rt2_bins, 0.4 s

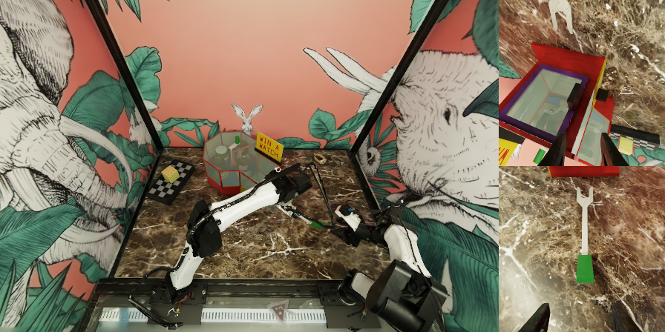R 214 -292 113, 48 58 -66, 76 -64 -1, 55. L 307 -21 187, 53 16 -83, -71 62 -34, 31. Camera -122 58 874, 65 0 -76, 1 -100 1

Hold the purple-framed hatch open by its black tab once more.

0 128 128 128 128 128 128 103 128 128 127 129 128 128 167
